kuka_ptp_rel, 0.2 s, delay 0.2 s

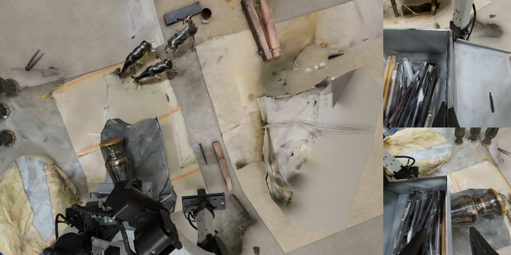R joints 38 92 113 -79 -32 -36, 224 9 249, 3 69 -72, 99 -10 -5, 55. L joints -50 74 96 -82 29 39, 105 23 235, -8 -64 -76, -99 12 1, 2. Camera 449 -213 849, -8 -4 -100, -8 -100 4

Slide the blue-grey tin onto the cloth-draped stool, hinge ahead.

R: PTP_REL {A1 0.03, A2 -0.72, A3 -2.20, A4 1.51, A5 0.04, A6 0.03}
R: GRIP(54.2)
L: PTP_REL {A1 0.00, A2 -0.05, A3 0.00, A4 0.00, A5 0.00, A6 0.00}
L: GRIP(0.0)
